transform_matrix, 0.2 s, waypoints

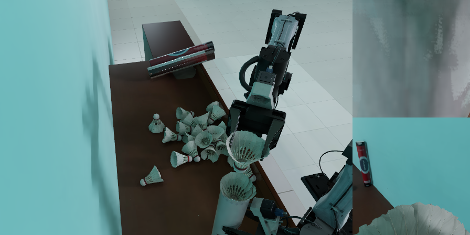R 360 250 514, 60 80 -4, 80 -60 0, 55. L 347 248 250, 75 -66 -7, -66 -75 2, 66. Camera 552 524 875, -17 -72 -68, -97 23 0
right matrix: 0.023 0.801 0.598 0.360 0.028 -0.598 0.801 0.250 0.999 -0.002 -0.036 0.514; gripper: 0.055
left matrix: 0.066 -0.661 0.747 0.347 -0.033 -0.750 -0.661 0.248 0.997 0.019 -0.072 0.250; gripper: 0.066

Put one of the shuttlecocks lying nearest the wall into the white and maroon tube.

right matrix: 0.045 0.797 0.602 0.358 0.049 -0.603 0.796 0.250 0.998 -0.006 -0.067 0.439; gripper: 0.050
left matrix: 0.064 -0.659 0.750 0.347 -0.037 -0.752 -0.658 0.248 0.997 0.014 -0.072 0.250; gripper: 0.059
